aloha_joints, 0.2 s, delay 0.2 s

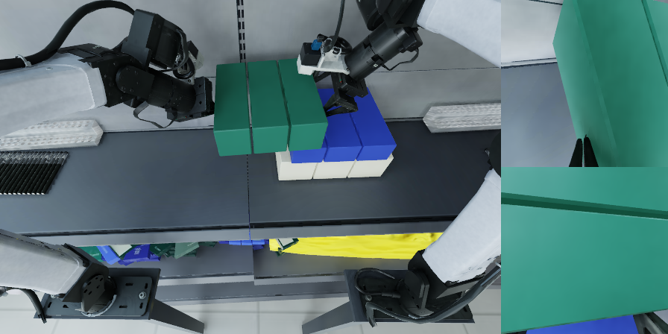R joints 14 102 99 -68 -27 -78, 367 -143 225, 18 52 -84, 97 5 24, 91. L joints -28 84 67 -30 11 -27, 345 93 207, 51 -48 -71, -21 -88 43, 0. Camera -83 2 571, 59 1 -80, 1 -100 -1
[-0.487, 1.463, 1.166, -0.525, 0.192, -0.473, 0.00, 0.236, 1.777, 1.723, -1.181, -0.470, -1.369, 0.99]

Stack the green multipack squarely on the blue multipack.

[-0.605, 1.572, 1.325, -0.480, 0.168, -0.543, 0.00, 0.125, 1.778, 1.766, -1.284, -0.614, -1.538, 1.00]
